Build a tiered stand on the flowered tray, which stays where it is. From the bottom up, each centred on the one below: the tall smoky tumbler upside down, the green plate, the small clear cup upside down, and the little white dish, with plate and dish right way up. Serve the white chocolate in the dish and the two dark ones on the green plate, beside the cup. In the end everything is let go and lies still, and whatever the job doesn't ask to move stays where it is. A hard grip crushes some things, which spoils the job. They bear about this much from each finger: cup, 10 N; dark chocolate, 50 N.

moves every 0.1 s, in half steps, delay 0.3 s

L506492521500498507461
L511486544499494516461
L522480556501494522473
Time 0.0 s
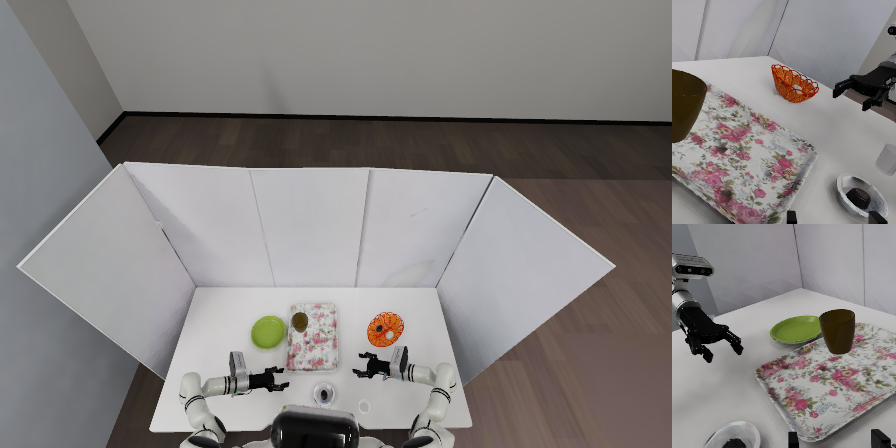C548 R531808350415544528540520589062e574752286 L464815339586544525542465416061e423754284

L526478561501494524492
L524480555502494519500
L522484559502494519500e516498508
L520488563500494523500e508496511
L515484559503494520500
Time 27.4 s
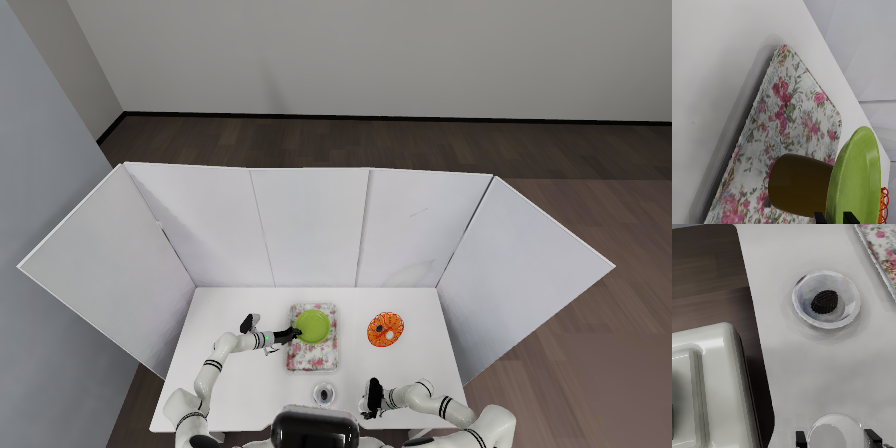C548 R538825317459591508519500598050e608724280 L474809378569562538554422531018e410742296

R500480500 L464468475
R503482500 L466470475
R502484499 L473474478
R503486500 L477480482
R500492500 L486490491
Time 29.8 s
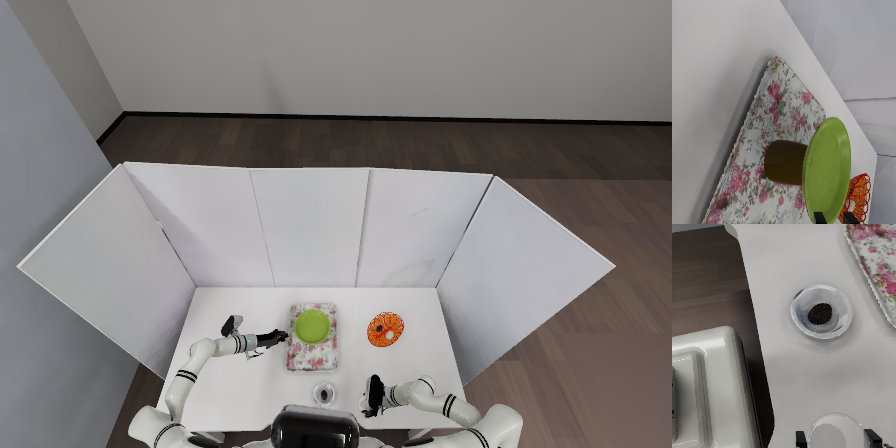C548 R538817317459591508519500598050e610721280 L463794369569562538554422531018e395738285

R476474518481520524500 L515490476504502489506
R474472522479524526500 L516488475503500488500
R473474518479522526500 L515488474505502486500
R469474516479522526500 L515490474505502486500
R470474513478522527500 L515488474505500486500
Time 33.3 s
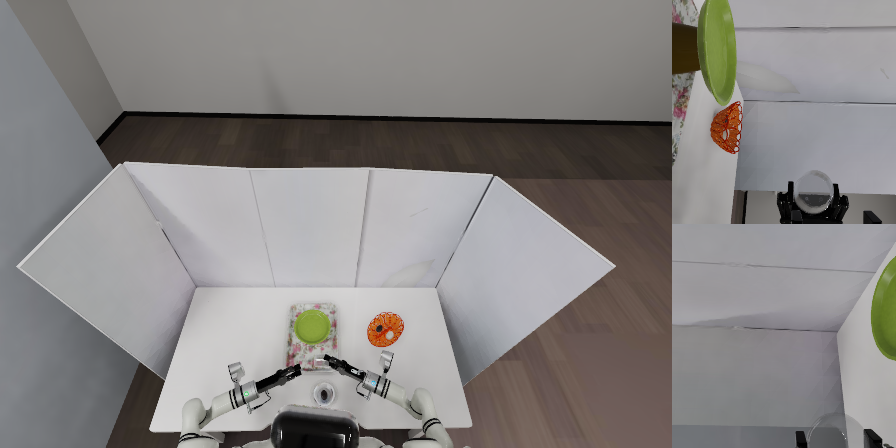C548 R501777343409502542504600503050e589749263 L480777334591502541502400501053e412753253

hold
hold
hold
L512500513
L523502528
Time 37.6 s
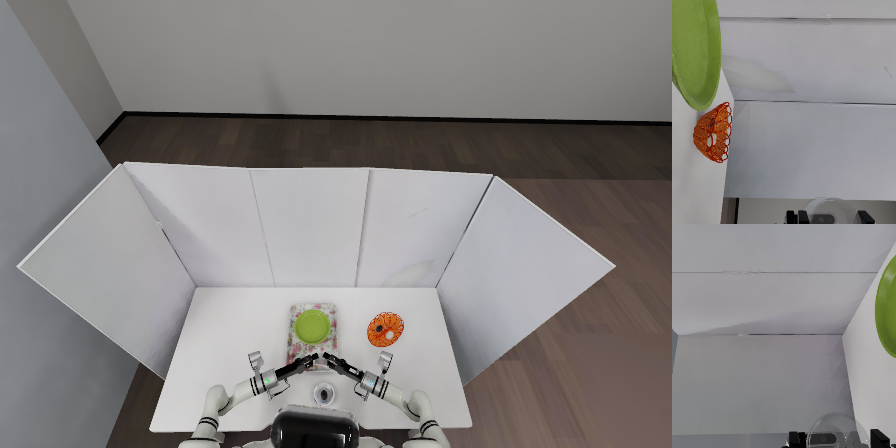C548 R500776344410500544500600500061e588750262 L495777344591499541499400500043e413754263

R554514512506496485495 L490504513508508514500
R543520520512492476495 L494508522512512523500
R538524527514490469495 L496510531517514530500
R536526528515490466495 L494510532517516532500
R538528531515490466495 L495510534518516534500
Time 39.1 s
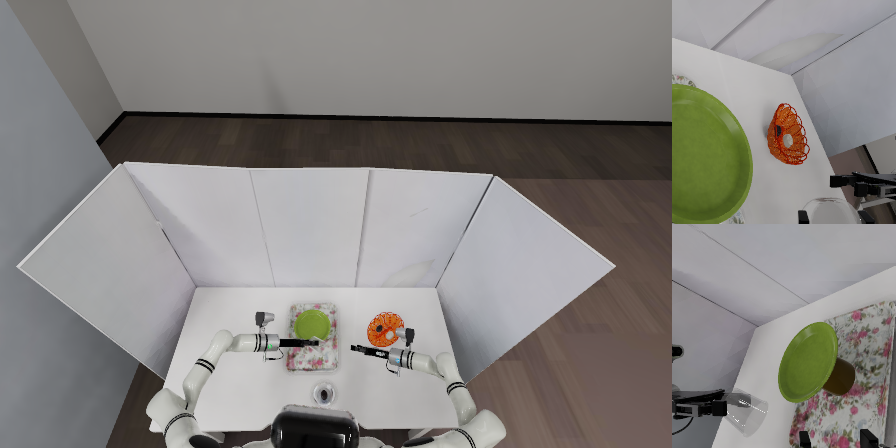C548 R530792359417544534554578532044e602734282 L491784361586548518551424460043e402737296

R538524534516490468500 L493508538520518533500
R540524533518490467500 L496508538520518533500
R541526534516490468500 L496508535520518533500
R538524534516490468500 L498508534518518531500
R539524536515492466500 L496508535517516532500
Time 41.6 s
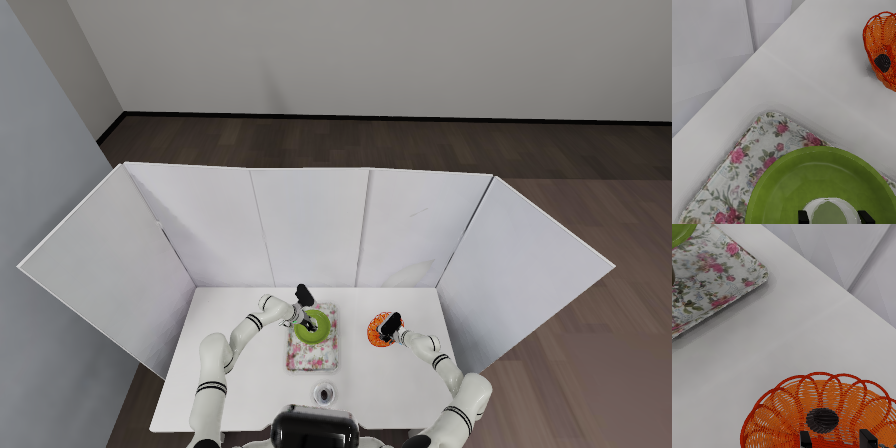C548 R563816387475583550570479569043e599724300 L487801387535591524556500417043e430716324

hold
hold
hold
hold
hold
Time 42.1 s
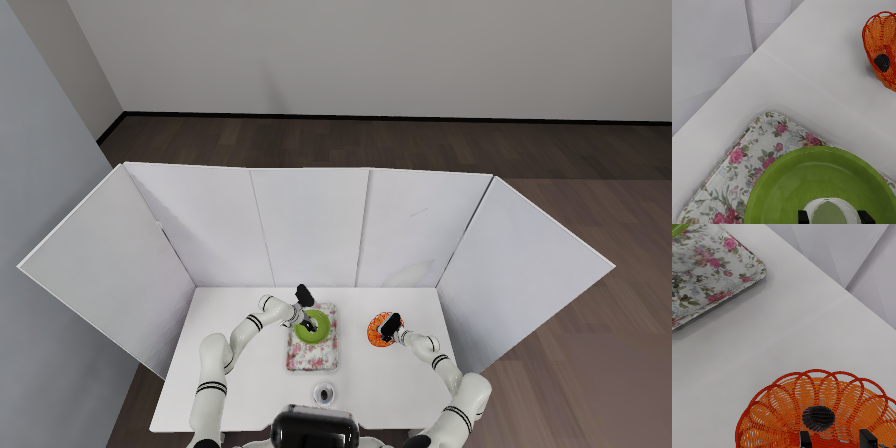C548 R564817387476583551569477569043e598724300 L488802386536590524556499417043e430716323

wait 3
R494508512496496495500 L500502500500500500512
R485514524496492491500 L500500500500500500512
R474522529494490492500 L500500500500500500509
R470530527494488492500
R476532518495494496500
R479532508
R490528500
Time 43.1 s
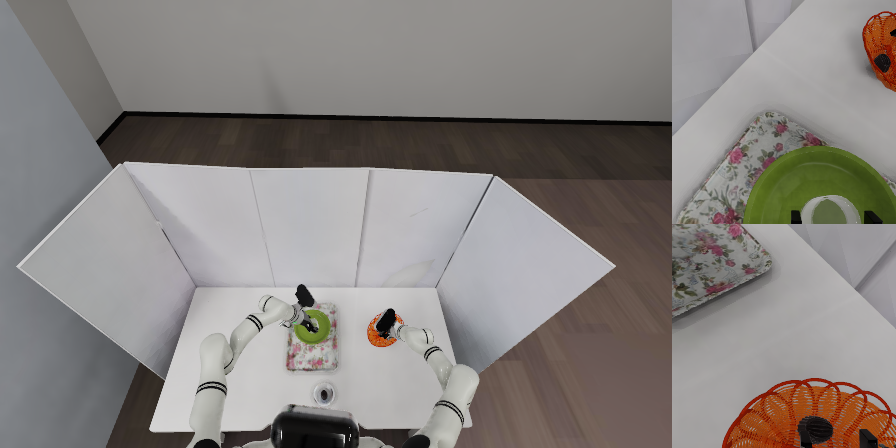C548 R563820392479586547562474574043e592725306 L488802387536590524556499417055e430716323

R492520499
R494512502
R496510501
R497506500500500500492
R497502500500500500492
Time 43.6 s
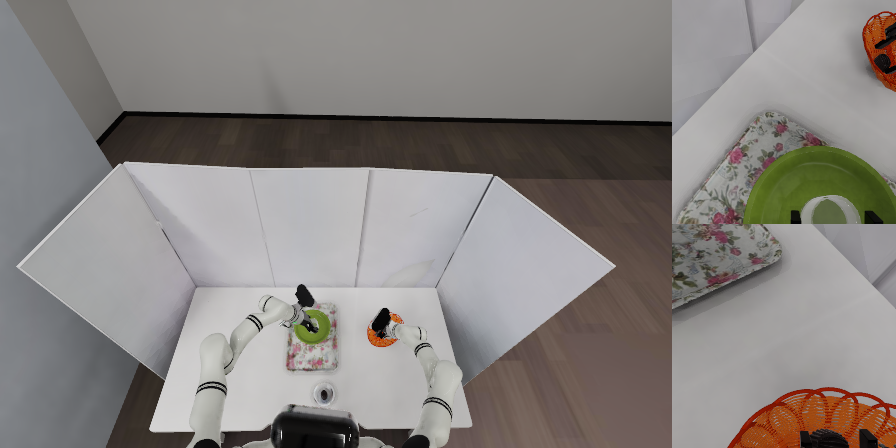C548 R560826394479587545561475576043e583729310 L488802387536590524556499417055e430716323

R500500500500500500484
R500502500500500500484
R500502500500500500484
R499500498498500501484
R499500498498500501492
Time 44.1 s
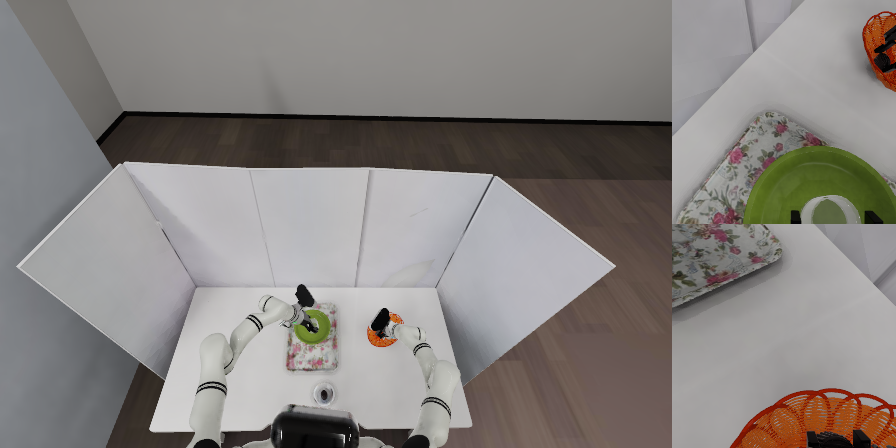C548 R560827394479587546561475575031e582730310 L488802387536590524556499417055e430716323

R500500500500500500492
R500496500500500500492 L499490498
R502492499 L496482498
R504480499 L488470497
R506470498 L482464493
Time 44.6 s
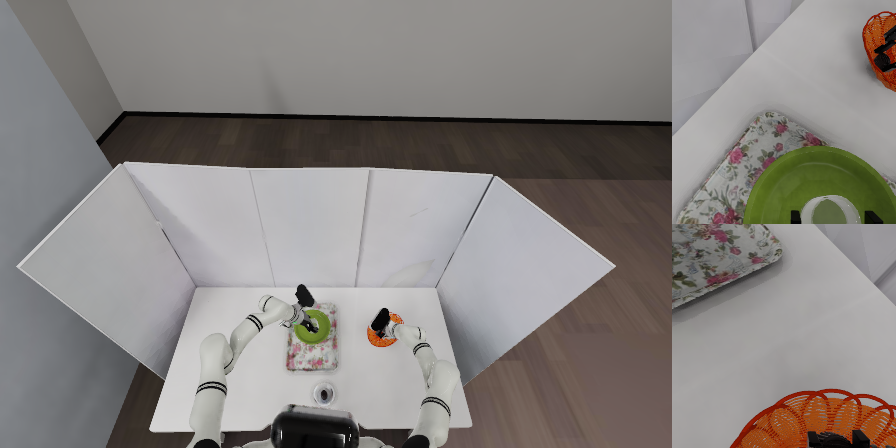C548 R559827394479587545561475575031e582729310 L488801386536590523556499417055e429716323

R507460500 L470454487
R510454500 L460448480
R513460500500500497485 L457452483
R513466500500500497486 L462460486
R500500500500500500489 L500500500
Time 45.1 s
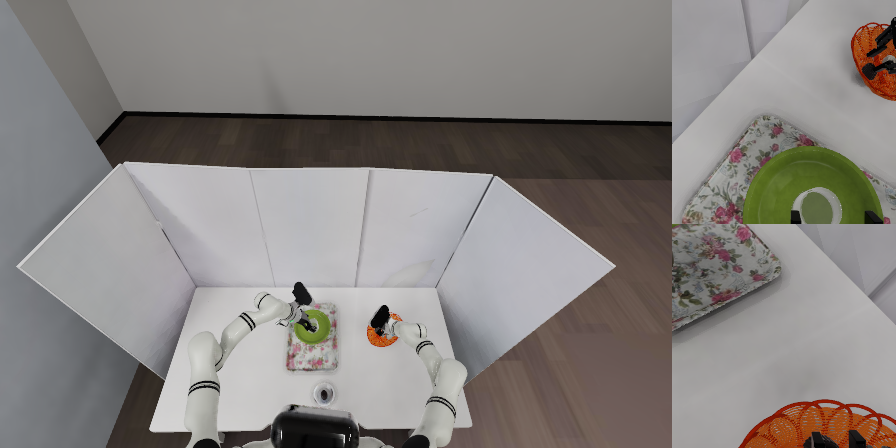C548 R558820394478586545561476575023e586726310 L485792383536590523556499417055e423712323

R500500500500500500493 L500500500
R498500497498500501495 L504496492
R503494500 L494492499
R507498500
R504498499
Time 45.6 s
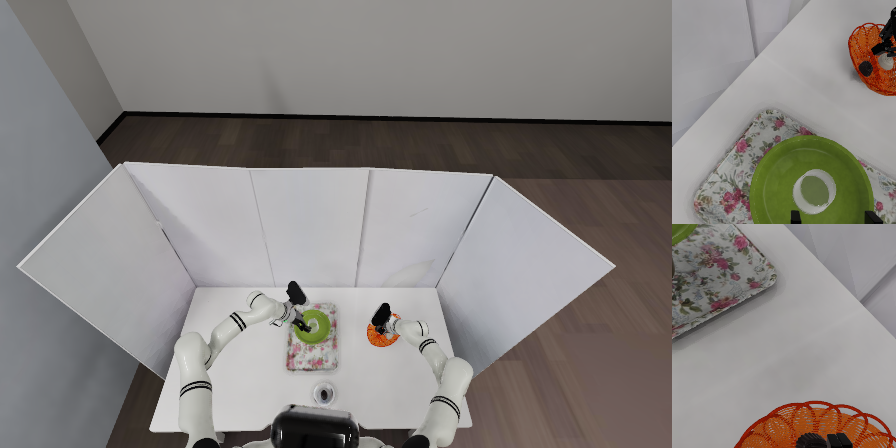C548 R558816394478587545561476575000e589722310 L481787381536590524556500417055e417709322

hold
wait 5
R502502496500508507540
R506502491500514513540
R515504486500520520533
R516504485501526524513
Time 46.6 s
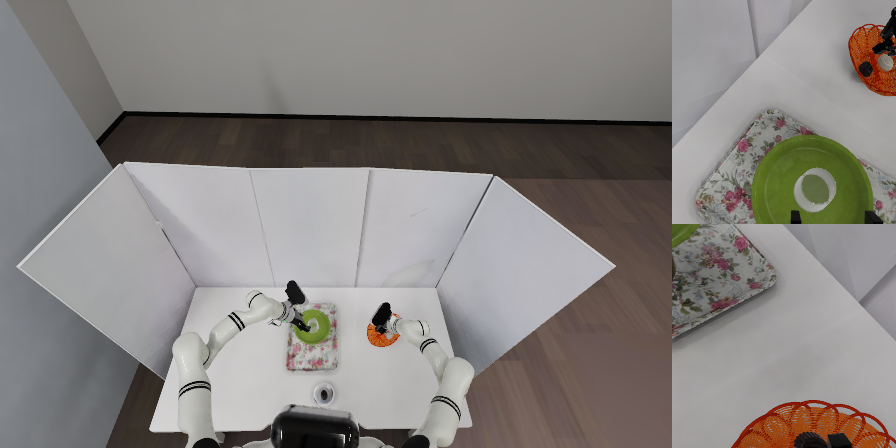C548 R559815394478586545562476575004e590722309 L481787381536590524556499417055e416709322

R520506480499528526500
R516506481501524524500
R513504488501516514500
R510506487500514513500
R507500492501514514500
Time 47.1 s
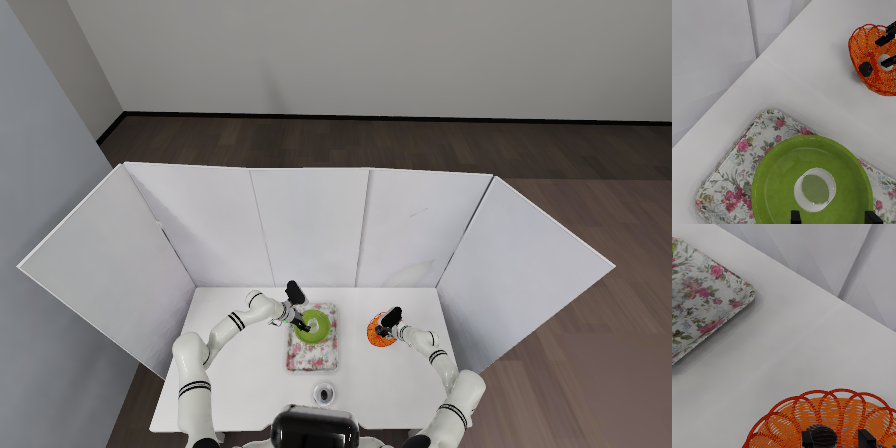C548 R561816391471581551578490561041e595726302 L481787381536590524556499417055e416709322

R510504490499514516500
R504504492500512513500
R504506489500512513500
R504506489500512513500
R504506492500510510500
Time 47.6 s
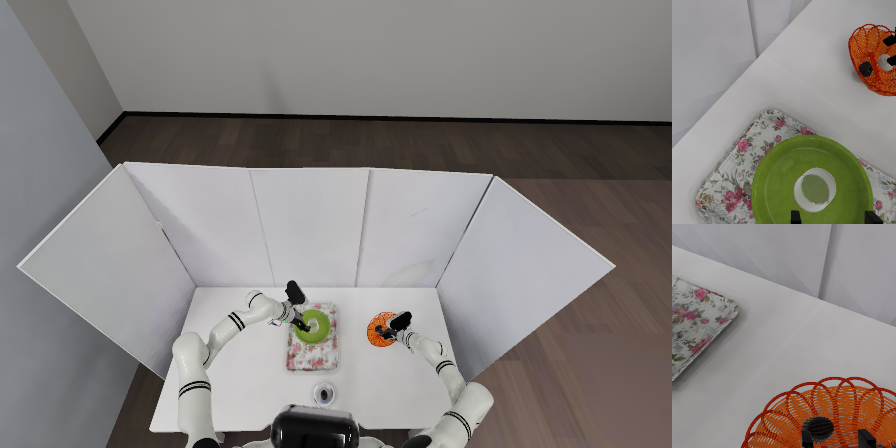C548 R564816388468577555586500551041e598729295 L481787381536590524556499417055e416709322

R499504496499506506500
R496500498
R496500501
hold
hold
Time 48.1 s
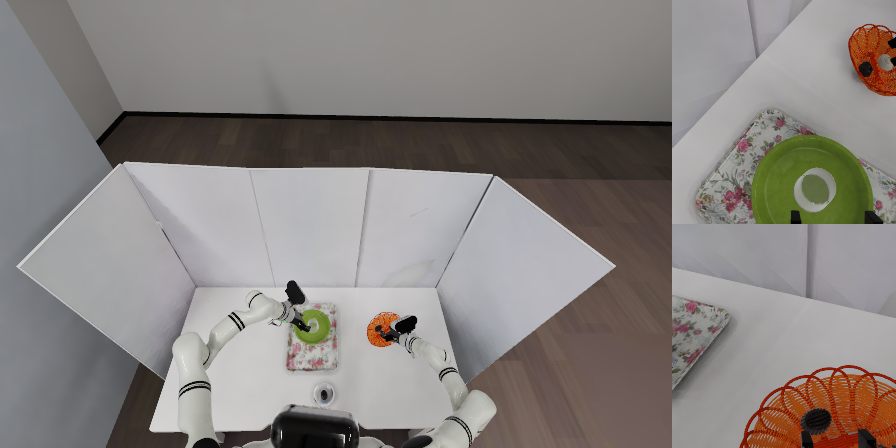C548 R565817387466575557590507544041e599731292 L481787381536590524556499417055e416709322

hold
hold
R491508512499498498500
R484516522498496497500
R471524532498494497500
R465530536498494497500
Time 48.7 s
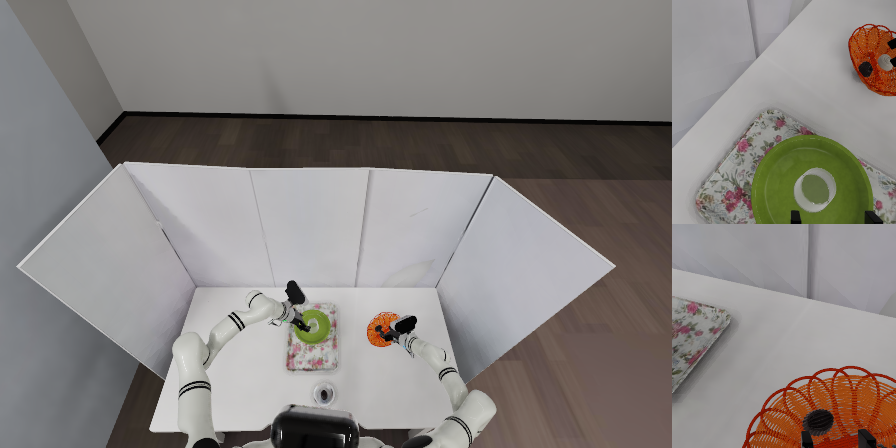C548 R565817387466575557590507544041e598732293 L481787381536590524556499417055e416709322

R468532527
R472530516
R484526505
R487518502
R490510503
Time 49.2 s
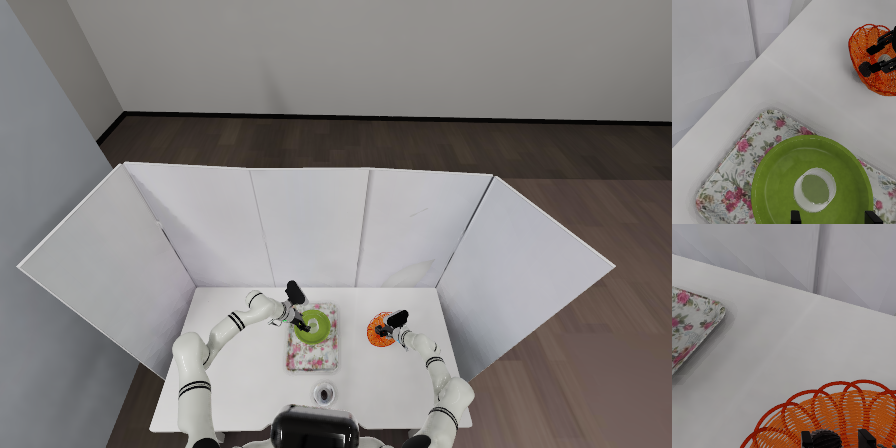C548 R561824394468577555588504547041e588735301 L481787381536590524556499417055e416709322

R492508503
R493502500500498503492
R494500499500500503492
R496498501500500500484
R497498502500500500484
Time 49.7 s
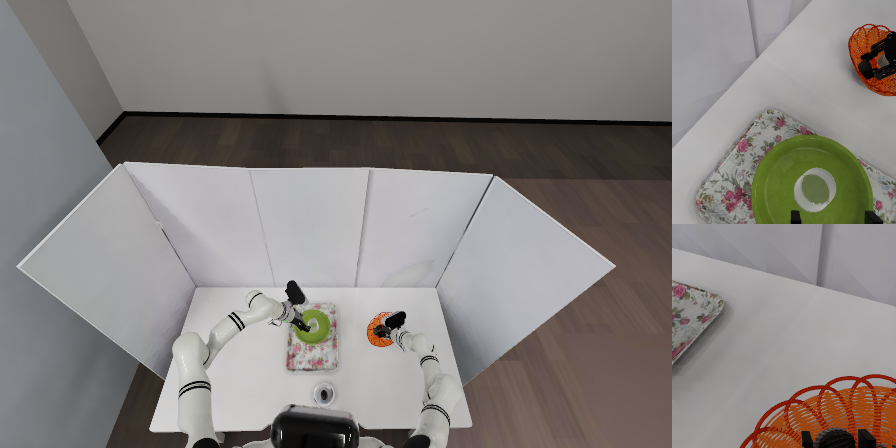C548 R560828395467577555588505547040e582737304 L481787381536590524556499417055e416709322

R500500500500500500484
R500500500500500500492
R498500501500500500492
R498492501500500500492
R498484501
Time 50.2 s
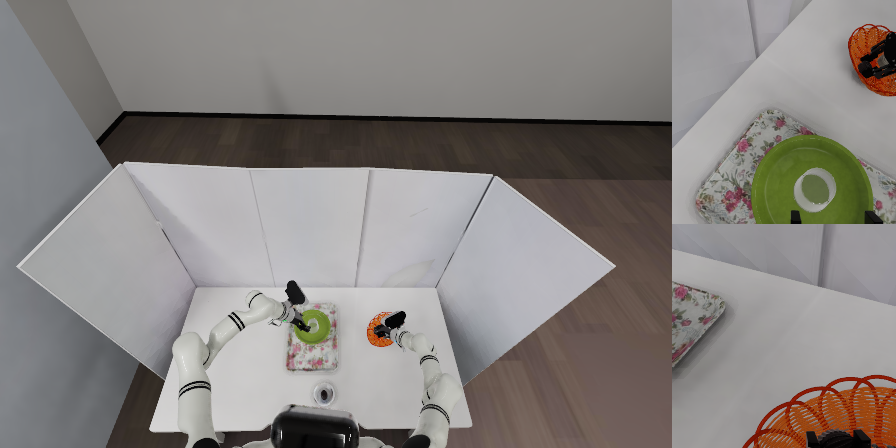C548 R559828395467577555588505547032e582737304 L481787381536590524556499417055e416709322

R503462500
R510446500
R514446502
R517454502
R511474502
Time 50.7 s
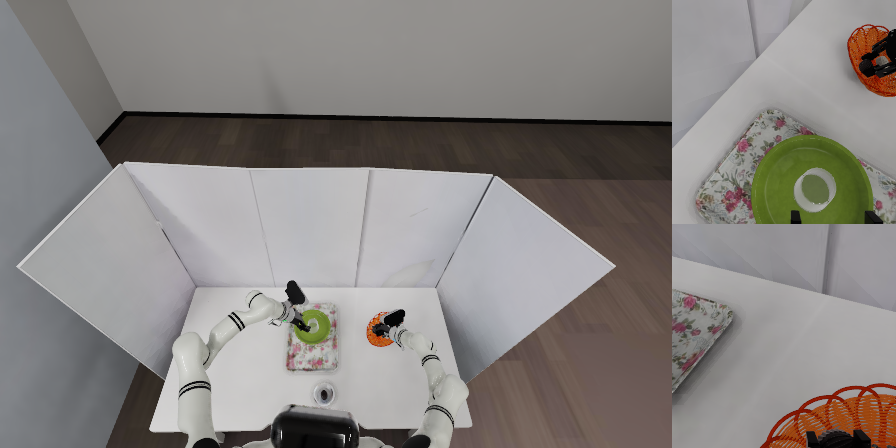C548 R557823394465577554588507547032e586735303 L481787381536590524556499417055e416709322

R510490503
R507500500
R504502499
R504502499
hold
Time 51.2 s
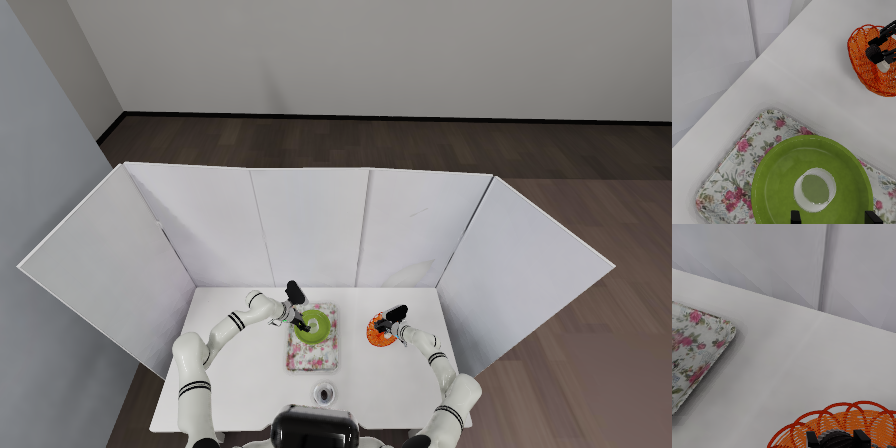C548 R558816395466577554588506547032e593730301 L481787381536590524556499417055e416709322

hold
R478492494500496500490 L505510484498504501492
R450484487500492500490 L510520467500506503492
R432478486502488499490 L512526459498508504487
R433476488502488499490 L512528459498508504491
R432474489503488500490 L513528458498508504495
R459482496503492500490 L510518473500506503500
R458482494502492499490 L509516476500506503500
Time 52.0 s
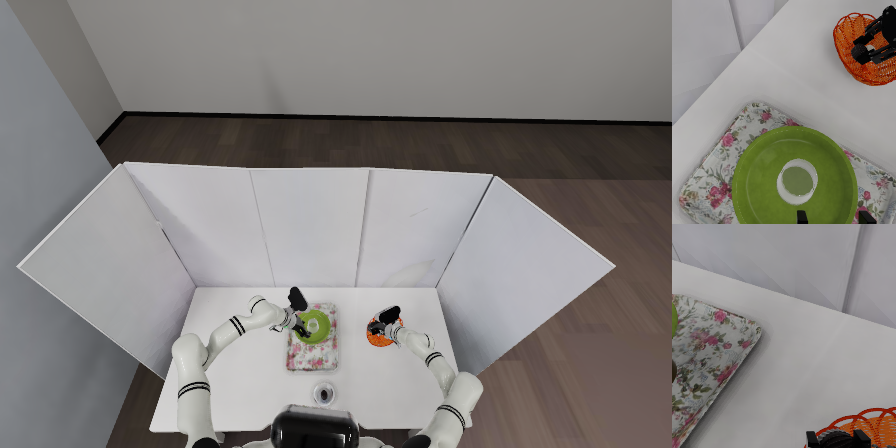C548 R549814391464577552586506551032e594728302 L482790375535591521553499415043e415711321

R444480489502492499490 L510522467500506503500
R425472487504488499490 L513528455497508502500
R456482495502492499490 L510518473498506501500
R458484494502492499490e489506506 L511516474500506503500
R443482488500492500490e485510506 L512522466498506504500
